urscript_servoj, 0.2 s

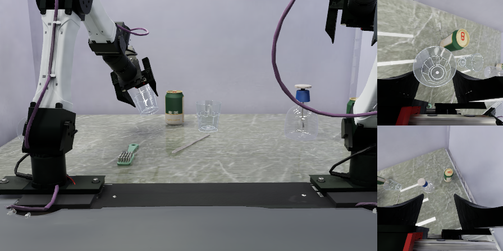R joints -13 49 61 -38 5 7, 269 -372 293, 86 -27 -44, -33 -94 -8, 86. L joints -10 110 75 -3 13 -23, 499 174 110, 72 -33 -60, -6 -90 42, 77. Camera -705 46 303, 97 -1 -23, -1 -100 0
servoj([-0.2186, 0.8475, 1.0562, -0.6662, 0.0868, 0.1300]) # right
rq_move(0) # right
servoj([-0.1726, 1.9247, 1.3173, -0.0523, 0.2214, -0.4018]) # left
rq_move(27) # left

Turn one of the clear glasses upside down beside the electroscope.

servoj([-0.1570, 0.8011, 0.9987, -0.6114, 0.0743, 0.1796]) # right
servoj([-0.2032, 1.8620, 1.3713, -0.1933, 0.3197, -0.5346]) # left
rq_move(73) # left
